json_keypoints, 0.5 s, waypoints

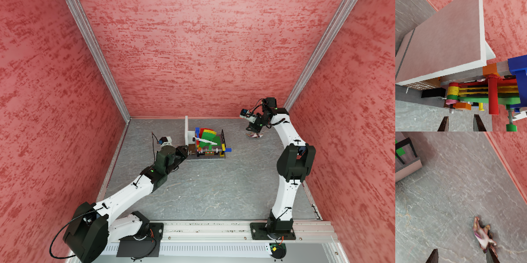R 517 -264 178, 45 27 -85, 81 -53 26, 47. L 328 109 214, 82 -43 -38, 6 -59 80, 23. Camera -126 56 892, 64 -1 -77, 0 -100 1
{"right": {"points": [462.8, -296.3, 280.1, 490.2, -246.7, 169.1, 544.0, -282.0, 186.8]}, "left": {"points": [229.9, 160.7, 259.1, 329.2, 95.7, 231.0, 326.7, 121.5, 196.1]}}

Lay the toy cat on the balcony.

{"right": {"points": [499.3, -375.5, 218.3, 522.9, -321.1, 108.0, 585.3, -346.6, 132.0]}, "left": {"points": [229.9, 160.7, 259.1, 329.2, 95.6, 231.2, 326.7, 121.7, 195.8]}}
